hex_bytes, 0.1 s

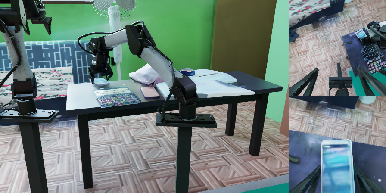R -246 362 1359, -21 86 46, 88 -4 47, 75. L -486 97 1215, 5 89 45, 100 -3 -6, 92. Camera 393, 0 32 95, 100 0 0

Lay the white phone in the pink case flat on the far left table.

7E97FE8287FD7F47F958A800800800800800800000
